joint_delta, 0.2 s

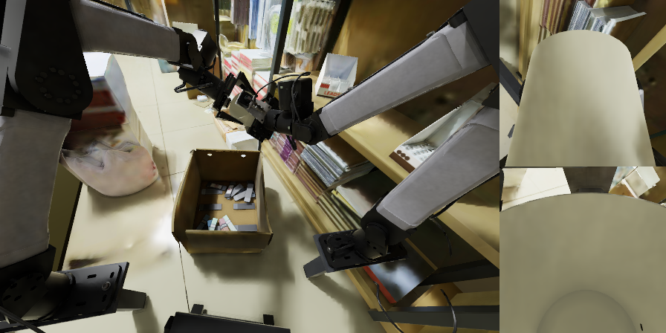R joints 28 95 38 34 3 -45, 399 -108 -18, 83 38 -40, 55 -51 66, 84. L joints -31 133 116 -44 58 -73, 383 -78 20, -21 -85 -48, 54 -51 67, 90. Camera -68 2 277, 64 -16 -75, -15 -98 8

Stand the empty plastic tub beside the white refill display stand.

R500500500500500501459 L500500500500500500502
